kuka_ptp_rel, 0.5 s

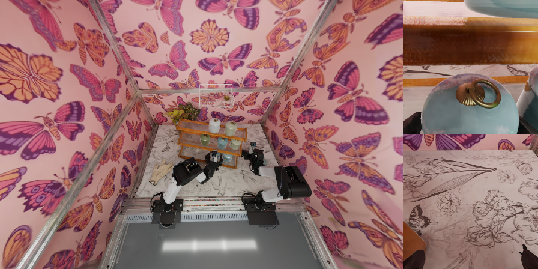R joints 1 86 21 39 6 1, 374 -311 80, 89 -7 -44, -7 -100 2, 94. L joints -57 122 44 66 -37 -7, 342 -36 70, 93 -32 -18, -33 -94 0, 89. Camera -114 70 893, 63 0 -77, -1 -100 -1

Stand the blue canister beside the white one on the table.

L: PTP_REL {A1 -0.15, A2 -1.92, A3 -0.49, A4 0.67, A5 -0.17, A6 1.30}
L: GRIP(58.7)
